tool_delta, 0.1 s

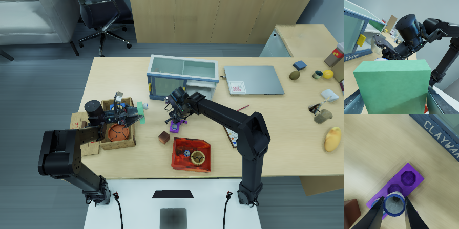R 41 797 475, -21 93 31, 82 0 57, 30. L -123 682 423, 98 0 18, 15 -58 -80, 76. Camera 866, 2 85 52, 100 -2 0

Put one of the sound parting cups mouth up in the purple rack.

R500499501501500500487 L500500500500500500486
